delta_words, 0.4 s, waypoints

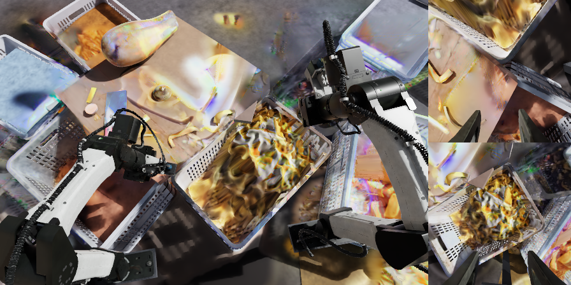R 229 610 342, -13 91 40, 97 4 23, 54. L -220 779 247, 21 97 11, -19 15 -97, 43. Camera 1227, -3 92 39, 100 3 0

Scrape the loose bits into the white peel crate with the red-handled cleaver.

R right 7 up 13 near 8 tipaway 3 cw 2 tipright 1 open 1 L right 1 away 3 tipaway 0 open 2
